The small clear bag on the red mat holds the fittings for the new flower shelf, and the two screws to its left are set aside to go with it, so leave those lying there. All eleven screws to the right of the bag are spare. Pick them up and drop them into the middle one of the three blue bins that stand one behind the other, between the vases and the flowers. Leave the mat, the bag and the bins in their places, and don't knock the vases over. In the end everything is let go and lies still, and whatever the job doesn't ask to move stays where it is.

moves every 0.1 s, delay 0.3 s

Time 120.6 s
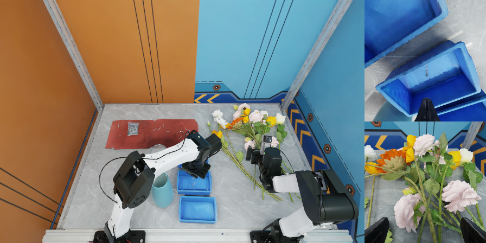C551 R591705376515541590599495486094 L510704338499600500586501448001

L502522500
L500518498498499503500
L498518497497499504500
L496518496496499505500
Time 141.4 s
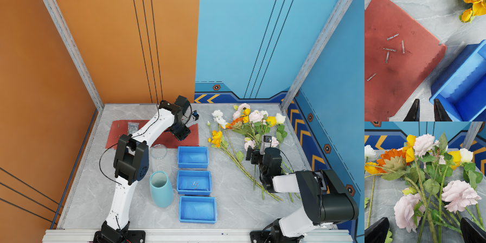C551 R591705376515541590599495486094 L494701393525595519561500420019

L505527539515512484500
L512522529512509488500
L514512517509507492500
L513506509506505494500
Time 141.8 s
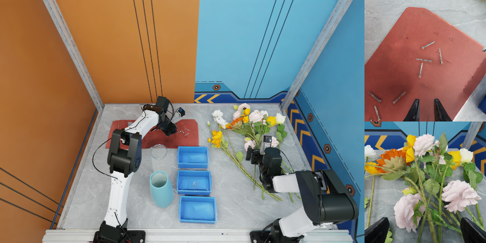C551 R591705376515541590599495486094 L485713408541587528555501417019

L509503505504504496500
L508504503503503496500
L507504502502503497500
L506505501501503497500
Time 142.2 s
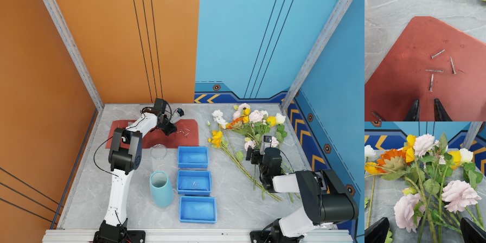C551 R591705376515541590599495486094 L487715412546583531553503415019

L506504502501503497500
L506504502501502497500
L506504502501502498500
L506504502501502498500
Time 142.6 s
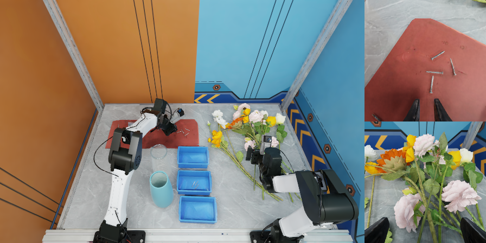C551 R591705376515541590599495486094 L487715412547582532552503415019

L505504502501502498500
L505504502501502498500
L505504502501502498500
L505504502501502498500
L505504502501502498500
L505504502501502498500
L504503501
L503501501
L503499501
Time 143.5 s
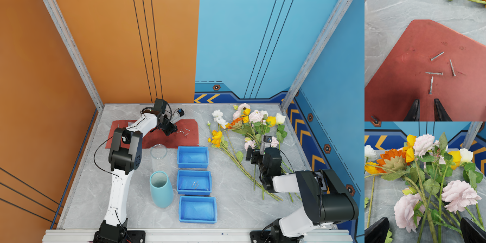C551 R591705376515541590599495486094 L488716412548582532551503414019

L502499501
L502500501
L502500501
L502499501
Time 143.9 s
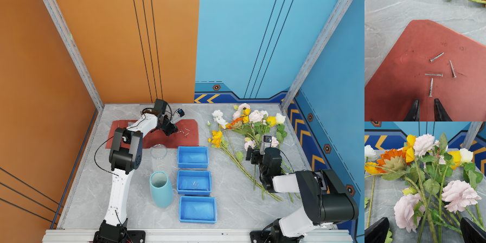C551 R591705376515541590599495486094 L488716412549581531550503414019

L502500501
L502500501
L504502501500501498500
L506504501499502497500
L508506501499502496500
L507504502499502497500
L507500504500502497500
L508498505501502496500
L507498504501502496500
L506500503500502497500
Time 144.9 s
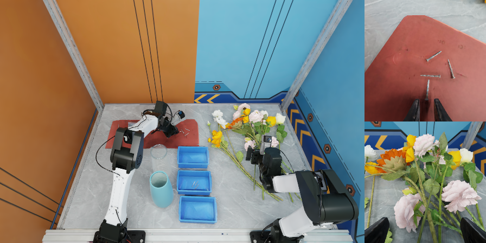C551 R591705376515541590599495486094 L489720411551581528549499413019

L504502502
L503503502500501499500
L502503502499500499500
L502502502
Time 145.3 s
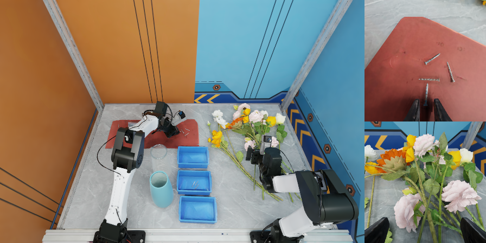C551 R591705376515541590599495486094 L491721412553580527548498412019

L502504501
L501507500498500500500
L501510499
L500500500500500500500
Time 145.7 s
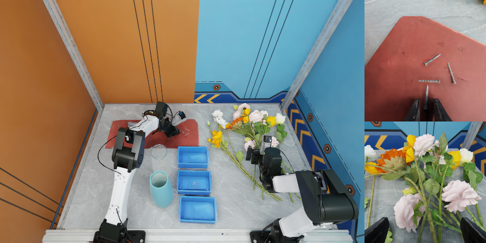C551 R591705376515541590599495486094 L491722412554580527548497412019

L500500500
hold
hold
L500506498
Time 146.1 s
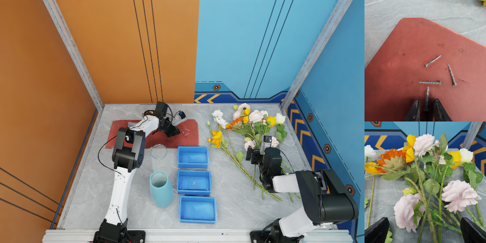C551 R591705376515541590599495486094 L491722412554580527548497412019

L499512497497500501500
L499512497497500501495
L499512497497500501495
L499512497497500501494
L499512496497500501494
L499512495497500501495
L498512495496500501495
L498512494496500501495
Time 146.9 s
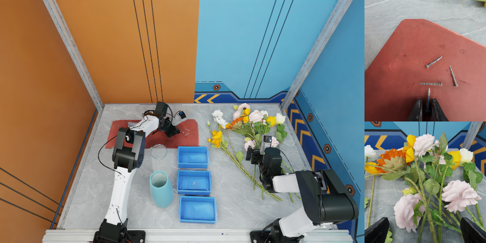C551 R591705376515541590599495486094 L492722413555579528547498412012

L498512494496500501495
L498512494495500501500
L497512493495499502500
L498512493495499502500
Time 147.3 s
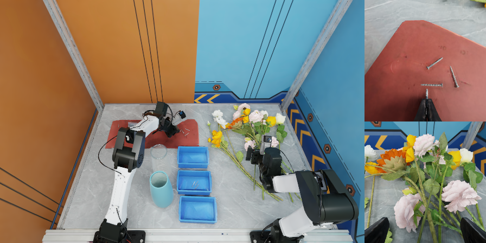C551 R591705376515541590599495486094 L492722413555579528547498412002

L497512494495499502500
L497494495497499501507
L498477496
L492464493
L486452491
L481448489
L477441489
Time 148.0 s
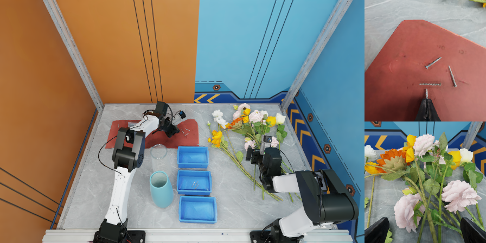C551 R591705376515541590599495486094 L492721413555579526547497412002

L479446492504500499500
L483457492503500499500
L490472491
L495483491
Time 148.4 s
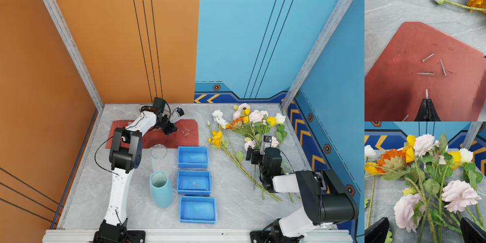C551 R591705376515541590599495486094 L487710410554580525547496412002

L496485492
L497484494
L497483495
L497483495
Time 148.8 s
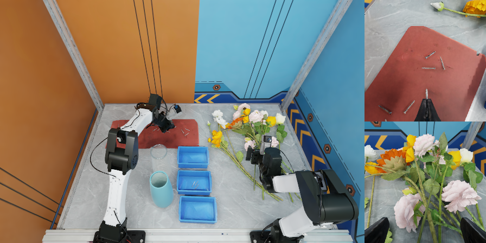C551 R591705376515541590599495486094 L485707410554580526547497412002

L497483495
L497483495
L497483495
L497483495
L497483495
L497482496
L497483497
L497484498
L497484498
